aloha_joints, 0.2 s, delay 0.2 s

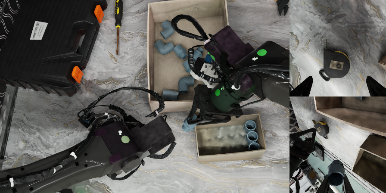R joints 39 100 79 -57 -38 30, 216 0 155, -26 58 -77, 14 -77 -63, 22. L joints -55 79 47 -61 -26 -109, 173 187 87, 33 30 -89, 78 -62 9, 94. Camera -1 -5 868, 35 16 -92, 6 -99 -15
[-0.959, 1.373, 0.819, -1.072, -0.456, -1.894, 0.99, 0.679, 1.738, 1.381, -0.997, -0.657, 0.518, 0.23]

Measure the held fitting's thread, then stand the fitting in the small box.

[-0.959, 1.372, 0.816, -1.072, -0.462, -1.897, 1.00, 0.682, 1.745, 1.384, -1.004, -0.670, 0.522, 0.12]
